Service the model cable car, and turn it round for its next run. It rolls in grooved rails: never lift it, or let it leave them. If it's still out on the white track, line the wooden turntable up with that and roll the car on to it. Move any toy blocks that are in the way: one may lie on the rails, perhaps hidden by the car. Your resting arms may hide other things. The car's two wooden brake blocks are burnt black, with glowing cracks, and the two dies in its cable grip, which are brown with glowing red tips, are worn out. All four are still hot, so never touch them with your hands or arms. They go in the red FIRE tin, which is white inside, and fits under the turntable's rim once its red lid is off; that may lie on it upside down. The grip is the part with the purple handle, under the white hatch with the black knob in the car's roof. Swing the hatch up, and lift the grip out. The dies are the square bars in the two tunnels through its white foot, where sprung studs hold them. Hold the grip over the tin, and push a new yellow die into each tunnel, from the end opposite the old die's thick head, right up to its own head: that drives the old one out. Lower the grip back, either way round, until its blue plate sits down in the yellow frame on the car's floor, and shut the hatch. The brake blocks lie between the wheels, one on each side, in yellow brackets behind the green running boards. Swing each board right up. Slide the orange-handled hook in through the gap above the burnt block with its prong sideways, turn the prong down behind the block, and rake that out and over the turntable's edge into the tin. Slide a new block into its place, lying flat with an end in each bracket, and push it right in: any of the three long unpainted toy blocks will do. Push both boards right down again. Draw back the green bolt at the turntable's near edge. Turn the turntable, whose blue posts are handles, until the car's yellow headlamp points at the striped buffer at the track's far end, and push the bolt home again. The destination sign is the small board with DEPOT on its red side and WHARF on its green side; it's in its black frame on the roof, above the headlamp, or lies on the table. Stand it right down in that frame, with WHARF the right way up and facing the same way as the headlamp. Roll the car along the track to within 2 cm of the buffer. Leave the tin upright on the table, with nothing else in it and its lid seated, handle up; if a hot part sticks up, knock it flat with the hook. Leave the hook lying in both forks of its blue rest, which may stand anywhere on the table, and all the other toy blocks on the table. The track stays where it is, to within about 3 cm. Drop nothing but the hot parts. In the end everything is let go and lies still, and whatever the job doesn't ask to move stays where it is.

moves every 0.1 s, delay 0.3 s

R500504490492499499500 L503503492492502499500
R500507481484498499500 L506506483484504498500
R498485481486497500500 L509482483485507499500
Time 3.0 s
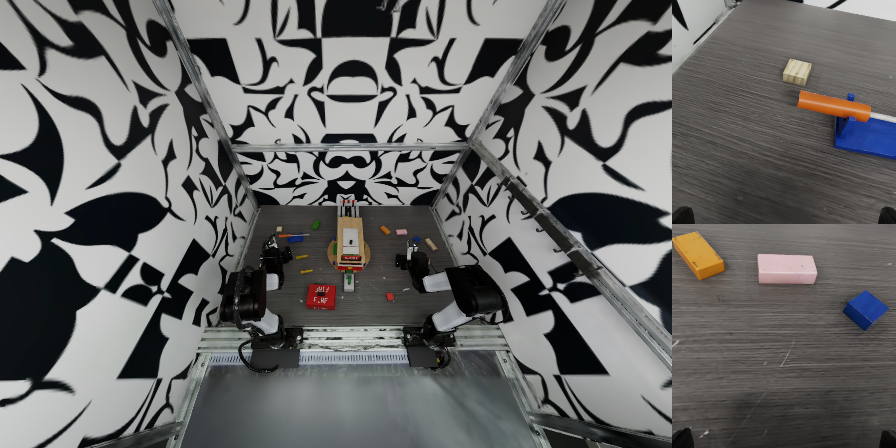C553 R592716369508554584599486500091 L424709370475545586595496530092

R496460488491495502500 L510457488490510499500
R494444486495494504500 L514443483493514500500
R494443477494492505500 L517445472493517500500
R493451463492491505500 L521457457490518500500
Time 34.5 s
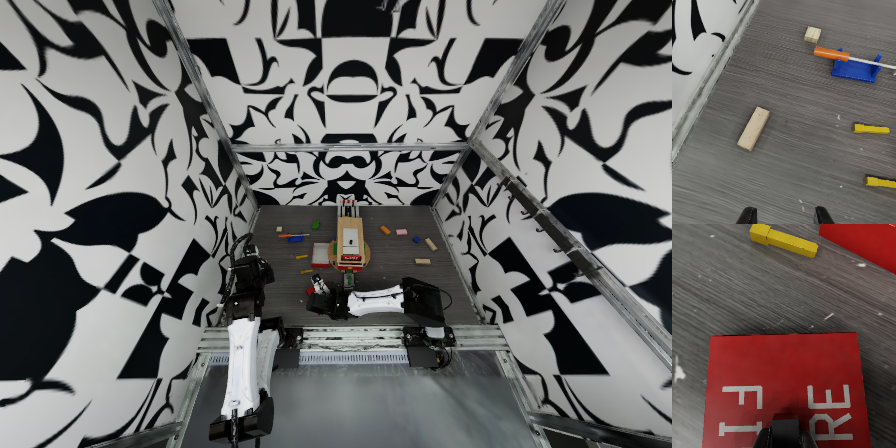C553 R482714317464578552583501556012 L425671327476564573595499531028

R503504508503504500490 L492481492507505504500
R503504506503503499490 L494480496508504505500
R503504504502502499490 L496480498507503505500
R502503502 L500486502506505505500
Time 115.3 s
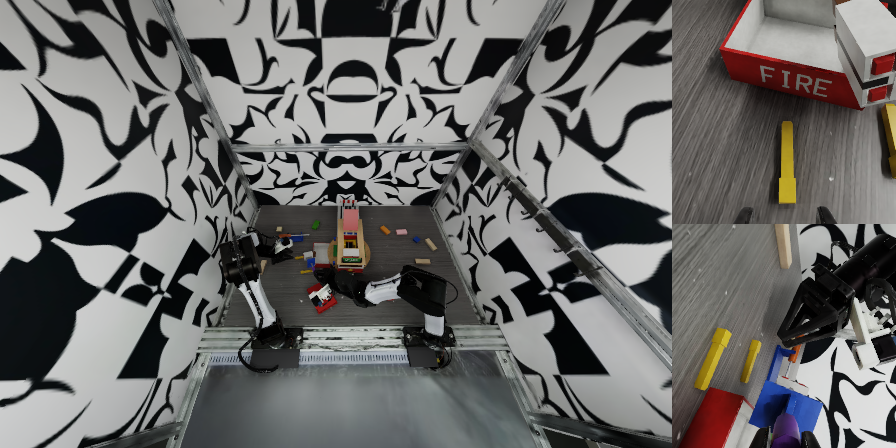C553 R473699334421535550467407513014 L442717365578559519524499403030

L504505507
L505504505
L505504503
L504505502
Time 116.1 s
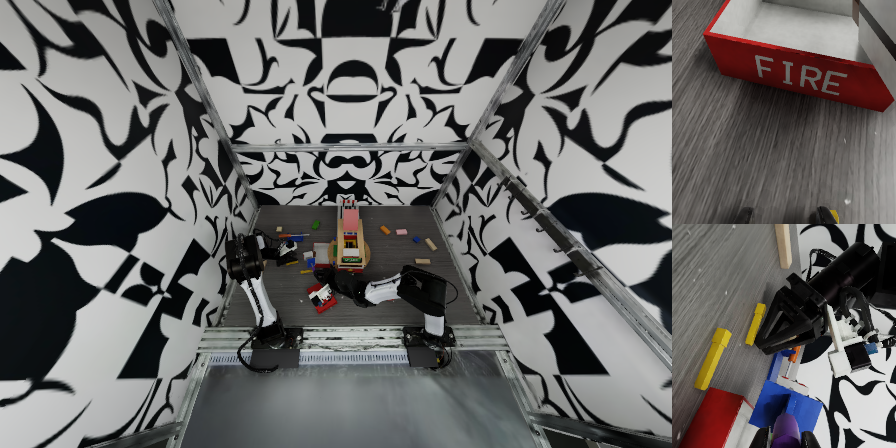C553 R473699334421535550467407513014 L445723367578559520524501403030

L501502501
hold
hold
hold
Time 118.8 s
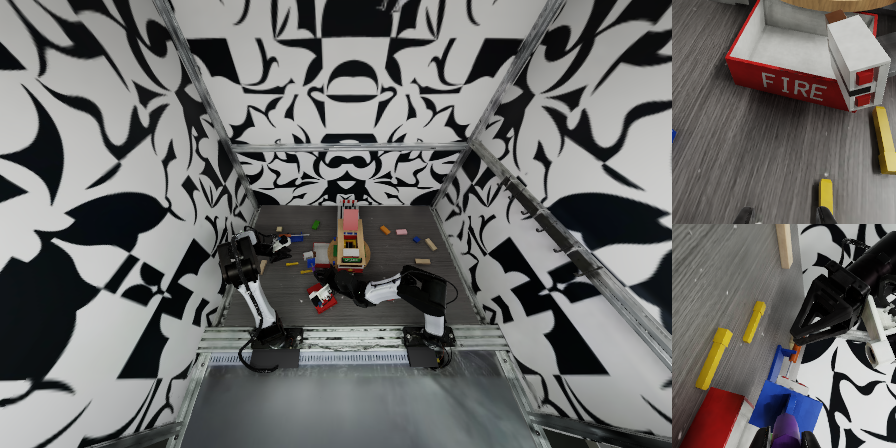C553 R473699334421535550466407513014 L440712365578560519524500403030

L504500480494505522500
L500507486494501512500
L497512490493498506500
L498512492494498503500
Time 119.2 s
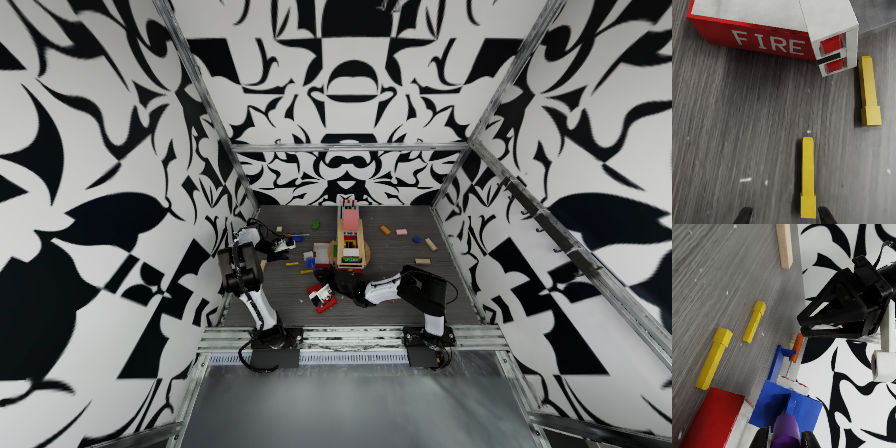C553 R473699334421535550466407513014 L438708361554583512515505401030

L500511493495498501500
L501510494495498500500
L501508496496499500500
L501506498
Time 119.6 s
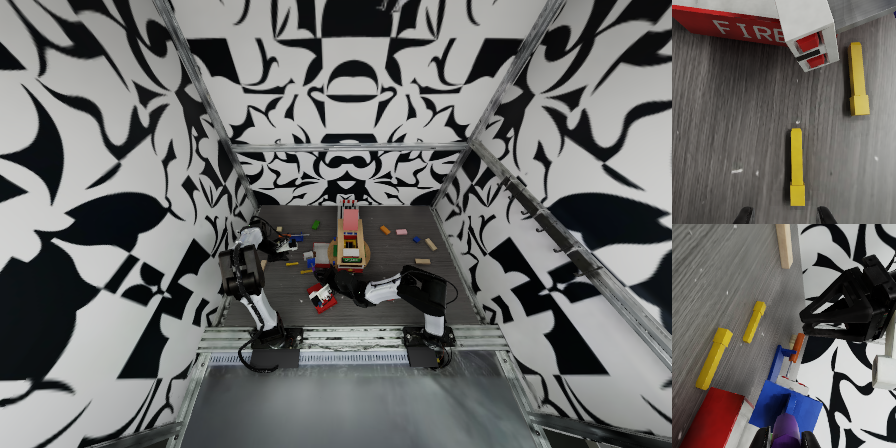C553 R473699334421535550466407513014 L438708359548587510513504401030

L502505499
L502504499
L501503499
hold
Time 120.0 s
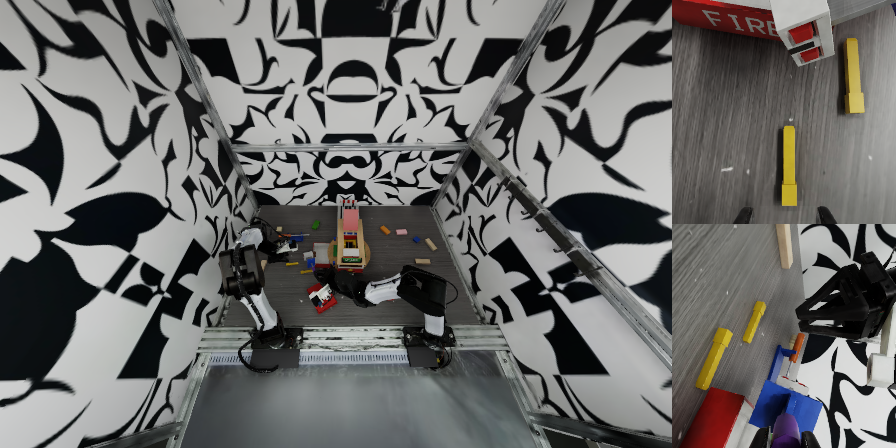C553 R473699334421535550466407513014 L438710358547588508515501401030

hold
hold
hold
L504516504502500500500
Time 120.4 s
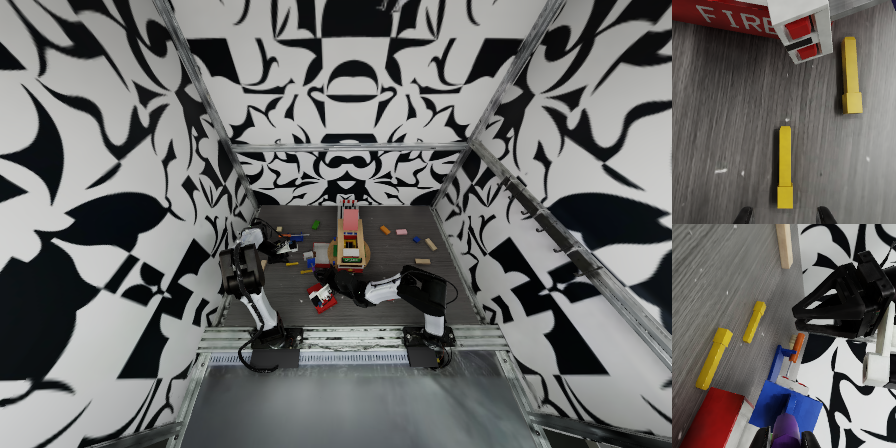C553 R473699334421535550466407513014 L438711357548588507515500401030

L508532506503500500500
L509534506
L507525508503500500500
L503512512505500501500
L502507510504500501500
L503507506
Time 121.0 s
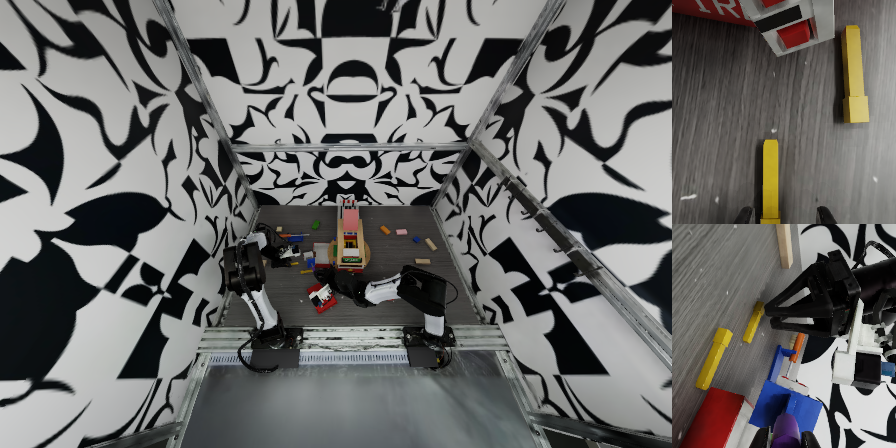C553 R473699334421535550466407513014 L440720356548588505514497401030

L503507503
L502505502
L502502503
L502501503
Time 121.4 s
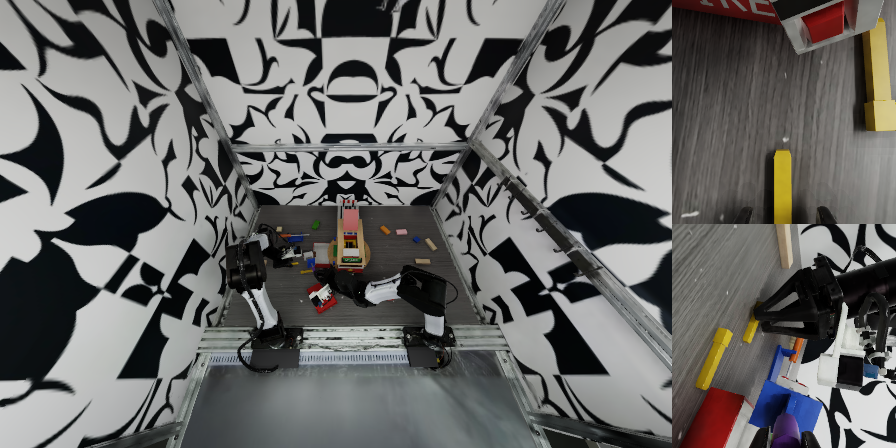C553 R473699334421535550466407513014 L441723357547588507514500401030

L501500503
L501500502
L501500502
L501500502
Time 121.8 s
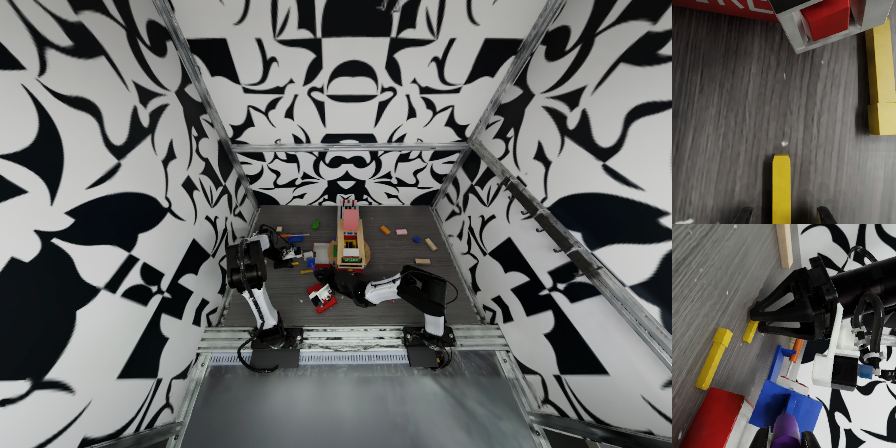C553 R473699334421535550466407513014 L441724357547588507514500401030

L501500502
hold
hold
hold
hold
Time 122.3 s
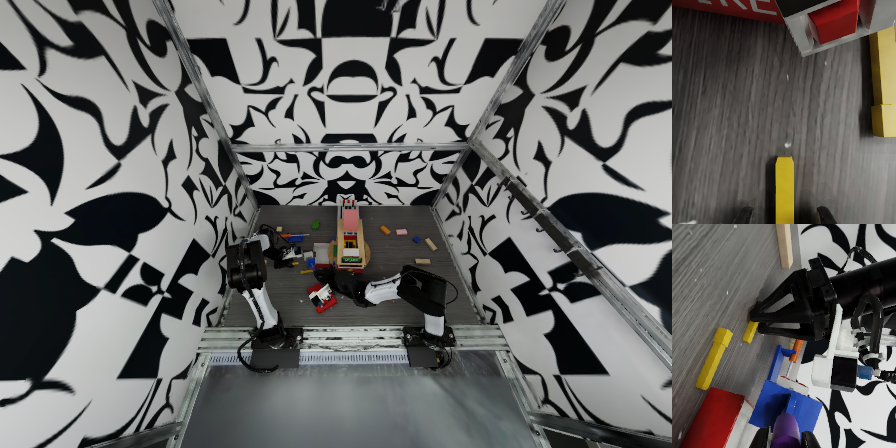C553 R473699334421535550466407513014 L441724358547588508514501401030

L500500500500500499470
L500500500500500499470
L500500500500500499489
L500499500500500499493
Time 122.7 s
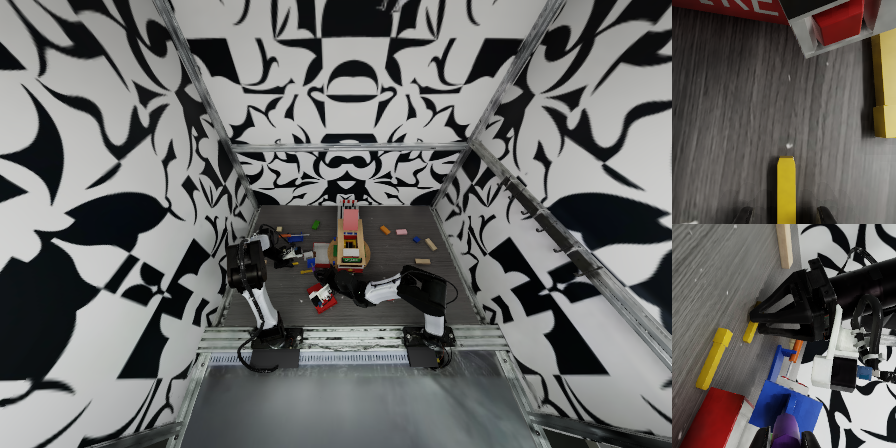C553 R473699334421535550466407513014 L441724358547588508514501401021

L500499500500500499493
L500499500500500499493
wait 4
L500489505499494500493
L498478510498488500493
L496471515501477500493
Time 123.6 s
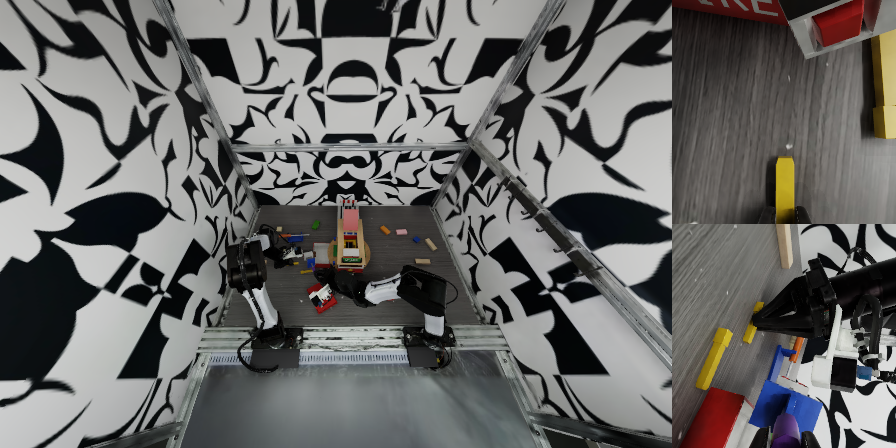C553 R473699334421535550466407513014 L441724358547588508514501401008

L493466519505469501493
L496474513507470502493
L498486505506474501493
L498503502503482501493
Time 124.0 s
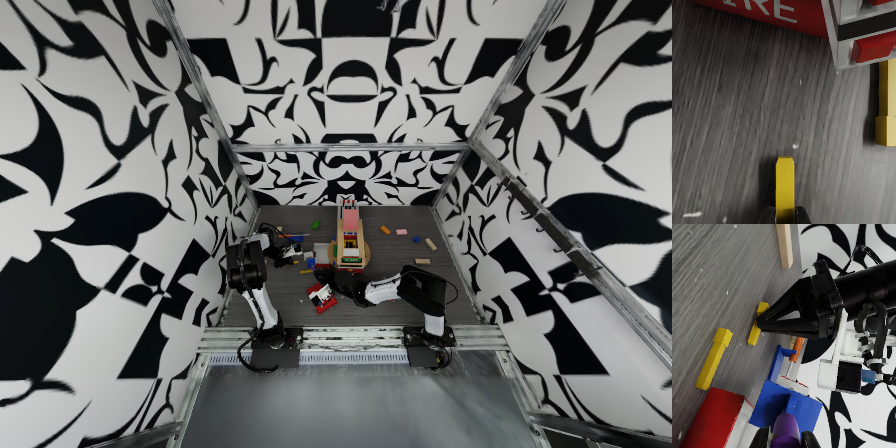C553 R473699334421535550466407513014 L441721359547588510526497403008

L498512502501489502493
L496507507503494503493
L495502509504496503493
L495500509504498503493
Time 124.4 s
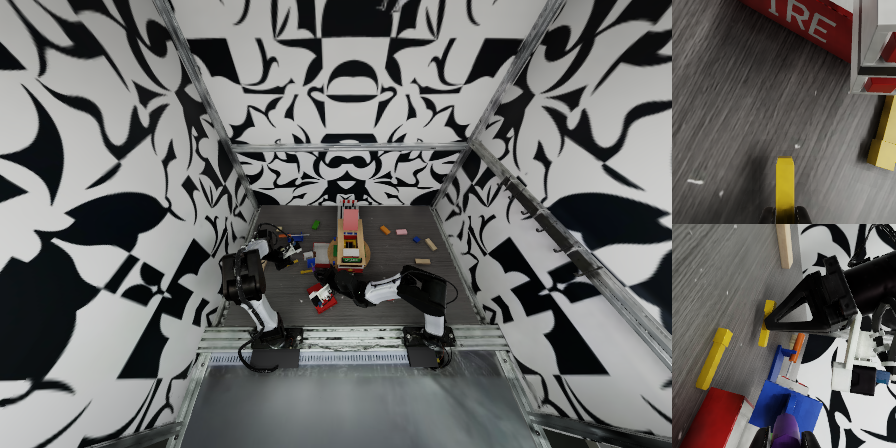C553 R473699334421535550466407513014 L442719357545587520547496412008

L495500507503498503493
L495500506503498503493
L496500505503498503493
L496500504502499503493
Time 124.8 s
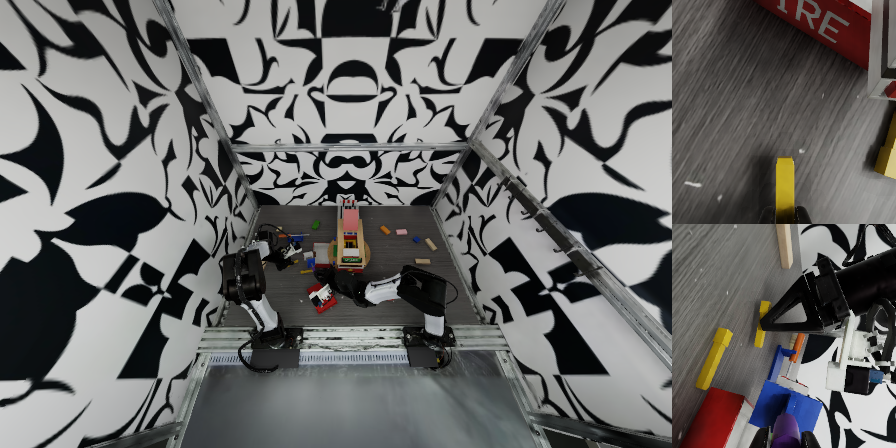C553 R473699334421535550466407513014 L442720357544587522549497413008

L496499503502499503493
L497498503
L499497502
L500497501
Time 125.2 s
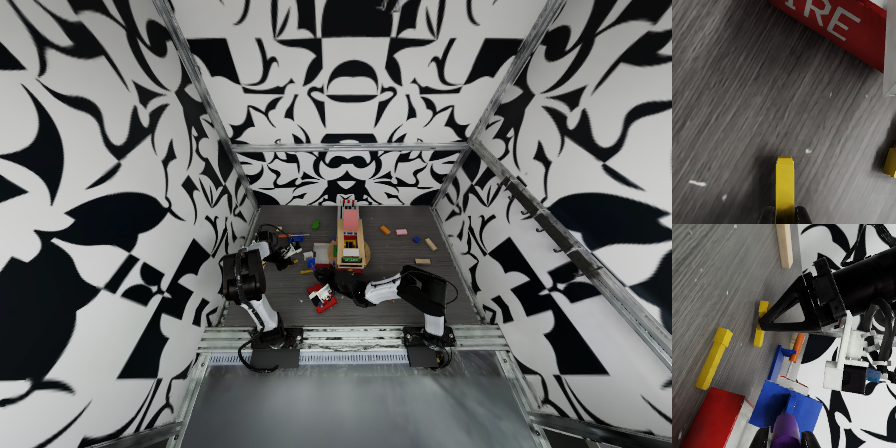C553 R473699334421535550466407513014 L442721358543587523551498414008

L500497500
L500497500
L500497500
L500498500
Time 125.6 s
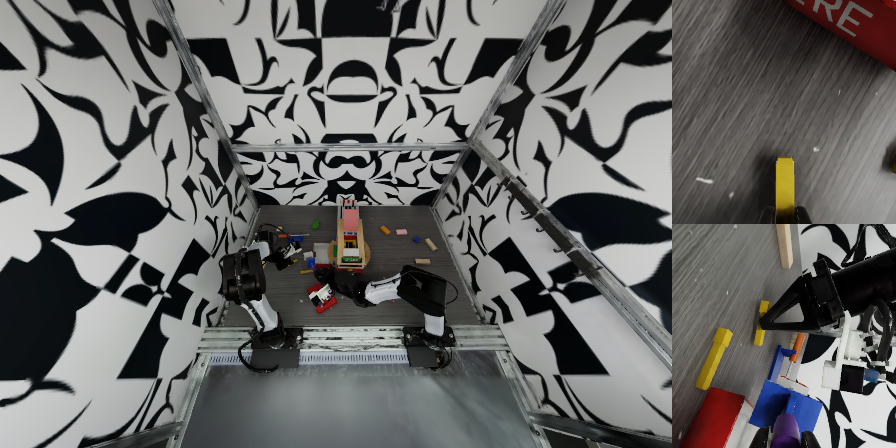C553 R473699334421535550466407513014 L441721359541588524551500414008

hold
hold
hold
L500503501
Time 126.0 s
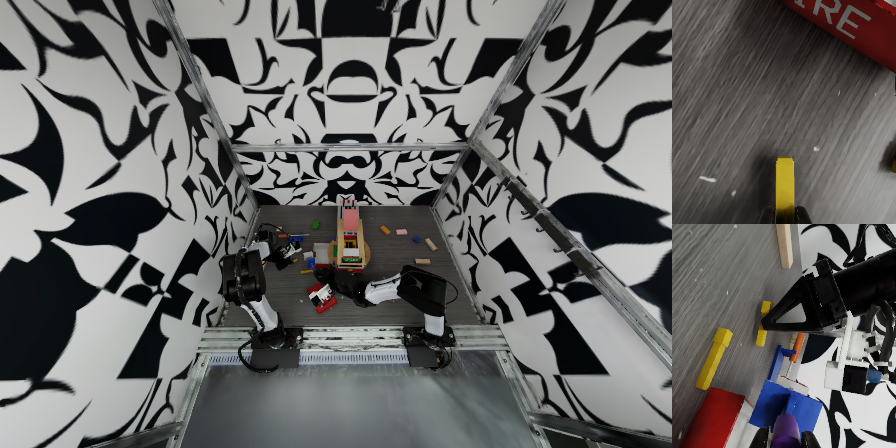C553 R473699334421535550466407513014 L441721359541588525551500414008

L500507502
L500510502
L500512500
L501512499
L501512498
L501510499
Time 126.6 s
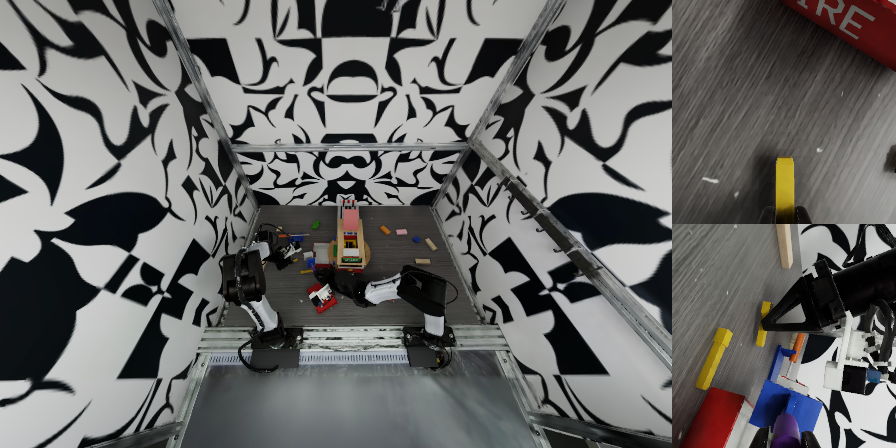C553 R473699334421535550466407513014 L441721359541588526551502414008

L500509499
L501509499
L501509499
L501509499497500499534
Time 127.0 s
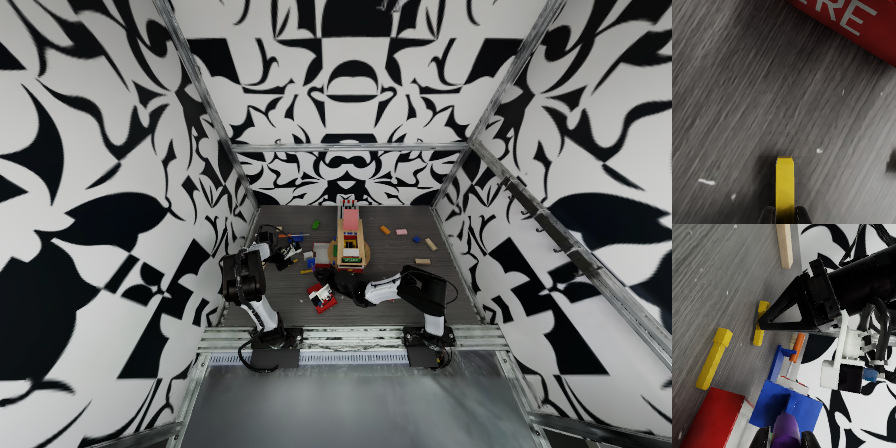C553 R473699334421535550466407513014 L441722359541587527551502414008

L501507499497500499534
L500503500499500500524
hold
L500499501
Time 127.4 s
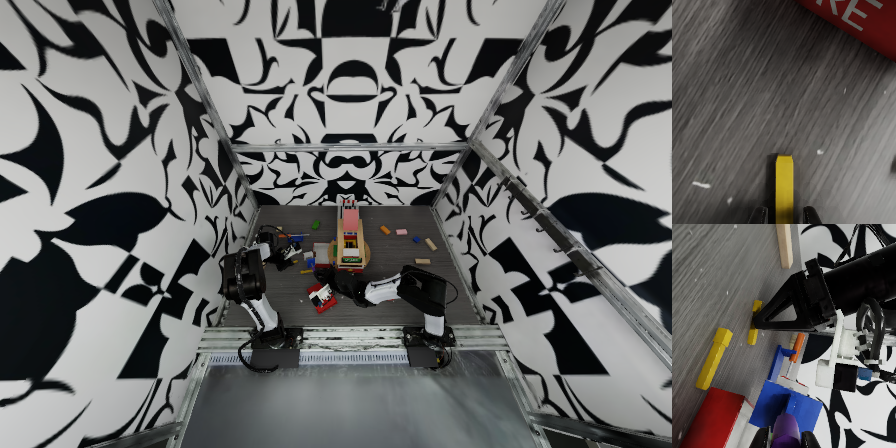C553 R473699334421535550466407513014 L441724359541588525551501414029

hold
L500498501
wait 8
L500490498499500499500
L501482495497500499500
L505473498500503496500
L509468502504505494500
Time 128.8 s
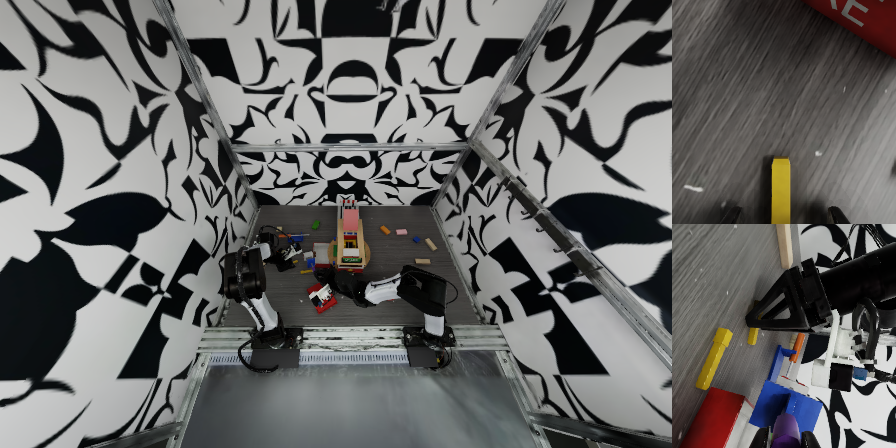C553 R473699334421535550466407513014 L441724358541588524551500414041

L509463501511509486500
L508459497517513478500
L488471488518507472489
L470485480516499469489
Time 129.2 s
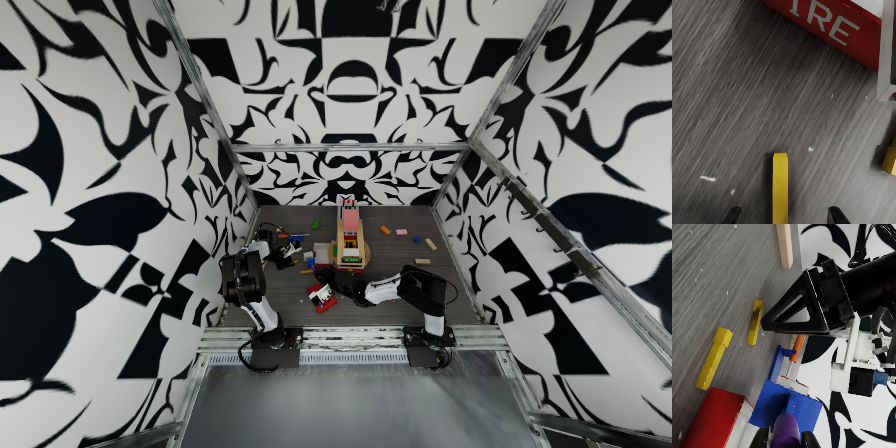C553 R473699334421535550466407513014 L442718358543587524550500413041

L470496480512497474494
L480502483507498479500
L498501490505502485500
L506497494504503489500
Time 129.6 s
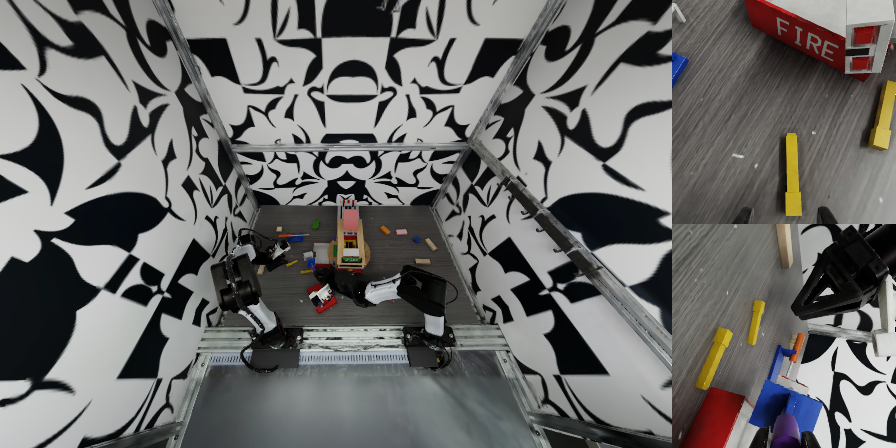C553 R473699334421535550466407513014 L433711356559572537551503414031

L507495497503502492500
L506497497502501493500
L505498497501501493500
L504498497501501493500
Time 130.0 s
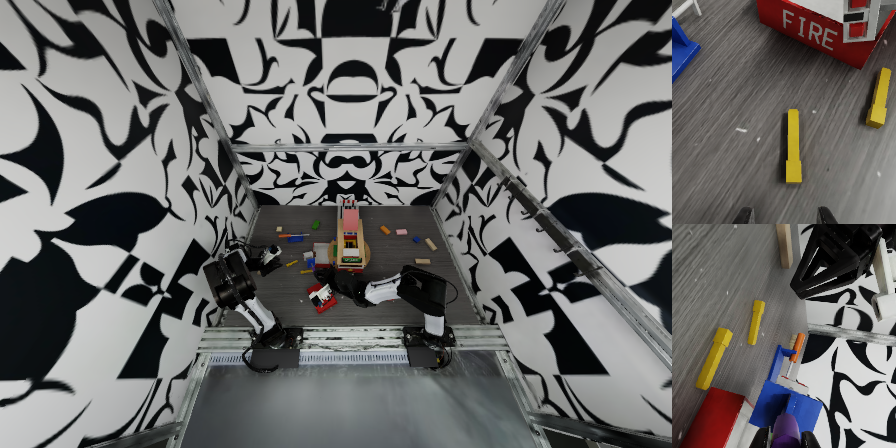C553 R473699334421535550466407513014 L429712353565564541552502414031

L504499497500500494500
L502499498500500496500
hold
hold
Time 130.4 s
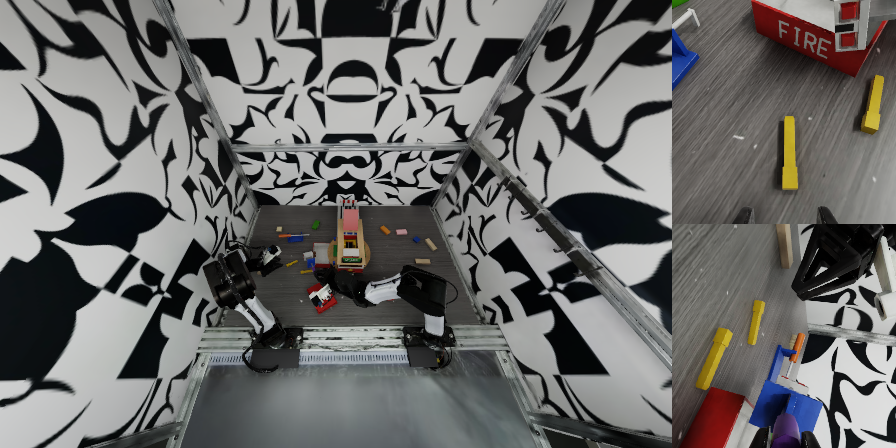C553 R473699334421535550466407513014 L430712353568561541551501414031

hold
hold
hold
hold
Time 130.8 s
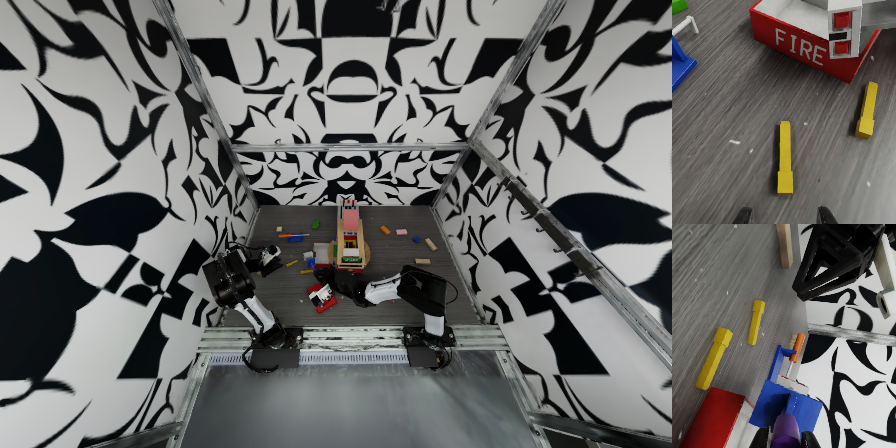C553 R473699334421535550466407513014 L430711353570559541551500414031

L505516506501500501500
L510531512502500502500
L512533511
L512526510501501501500
L506515510
L504511508501500502500
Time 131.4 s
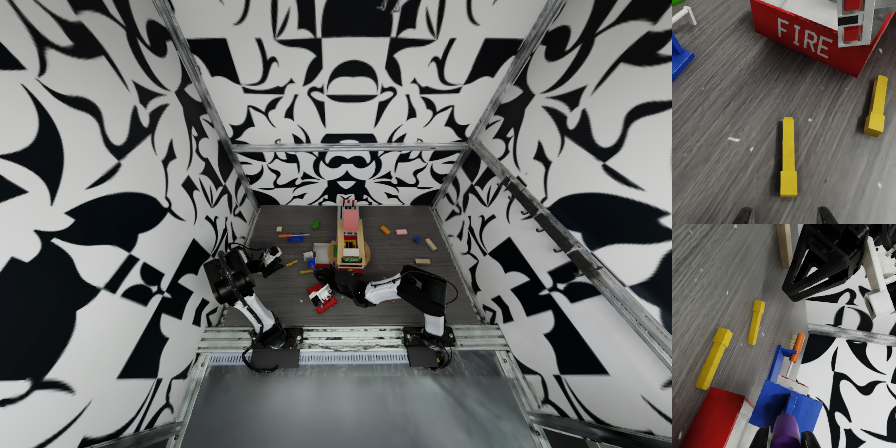C553 R473699334421535550466407513014 L432717353570559541551500414031

L506509504
L507508502
L506507500
L505507500
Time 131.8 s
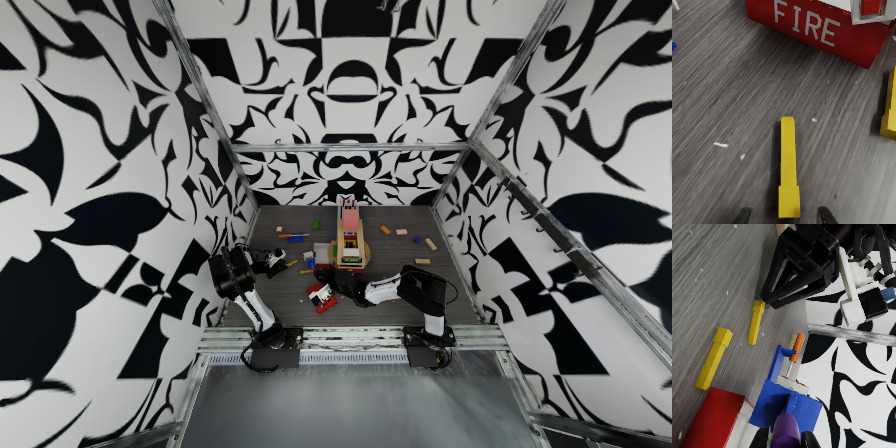C553 R473699334421535550466407513014 L434722355570559541550500413031

L504506500
L504505500
L503504500
L504504499
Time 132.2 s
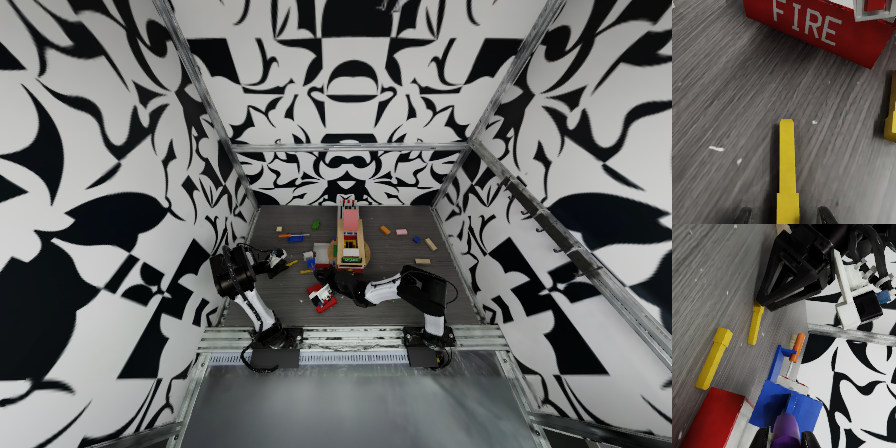C553 R473699334421535550466407513014 L435723356570559541550501413031

L504504499
L503503499
L501502500
hold
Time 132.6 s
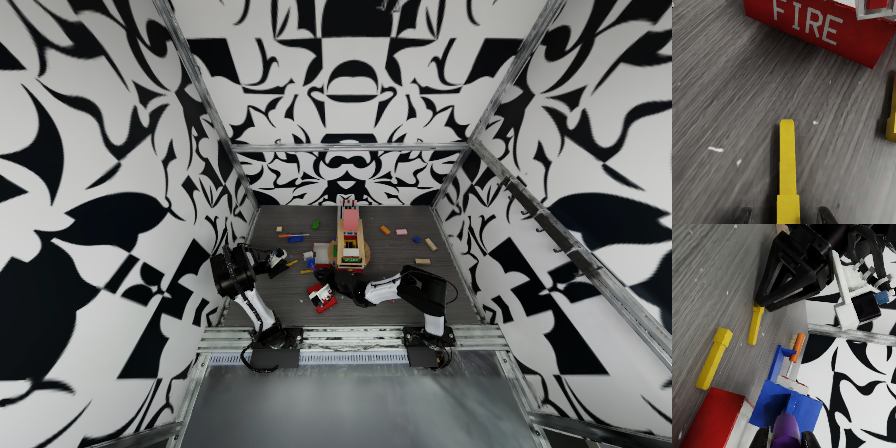C553 R473699334421535550466407513014 L435723356570559541550500413031

hold
hold
L499501500499500500470
L499501500499500500470
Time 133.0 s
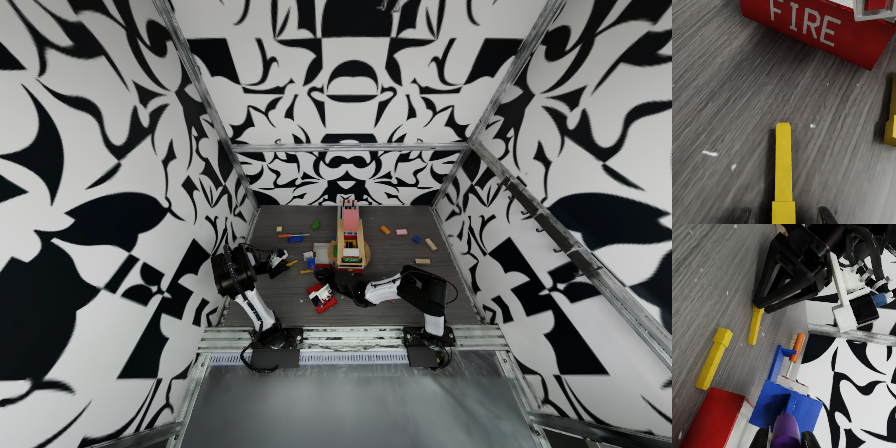C553 R473699334421535550466407513014 L436724356570559541550500413031

L499501500499500500488
L499501500499500500490
L499501500500500500490
L499501500500500500491
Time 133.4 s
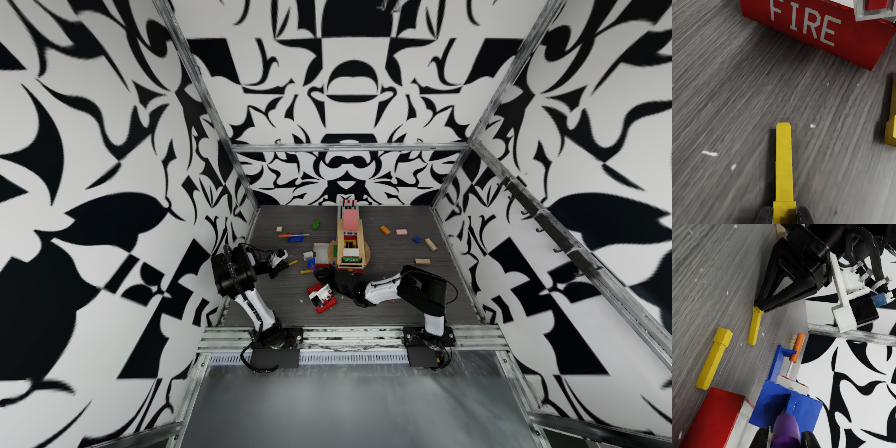C553 R473699334421535550466407513014 L436724356570559541550500414011

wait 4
L505488488493501498490
L511475475486502496491
L506455472484505497491
L499437475486507500491
L488434486490507503491
L482442488490505504491
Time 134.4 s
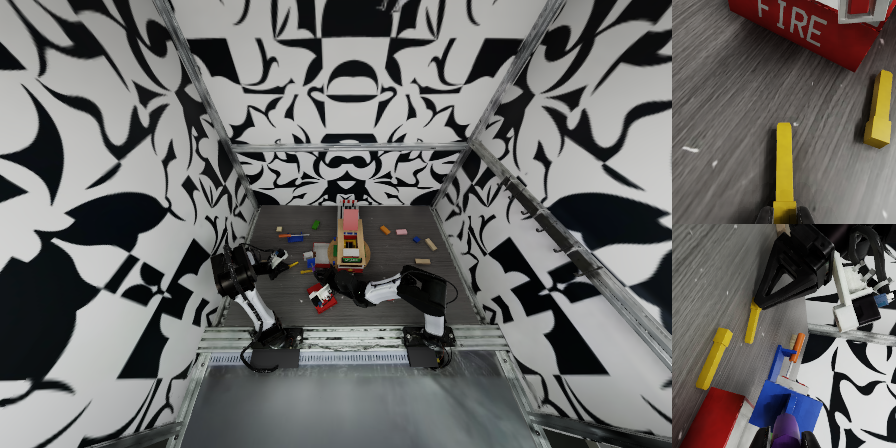C553 R473699334421535550466407513014 L437722352572560535550490414011

L497469489487505502491
L514490491485507500491
L527502490487507498491
L532504492491507497491
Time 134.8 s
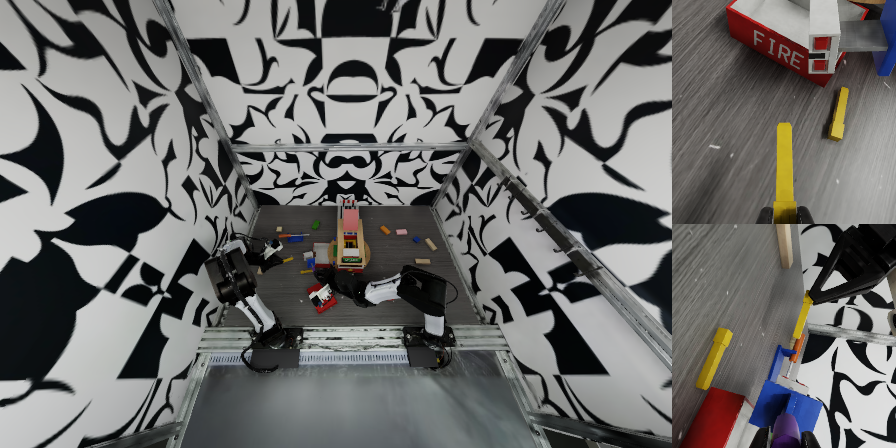C553 R473699334421535550466407513014 L432705352570567526546486412011

L521498494495503498491
L511496494497500498491
L505496495
L503496495
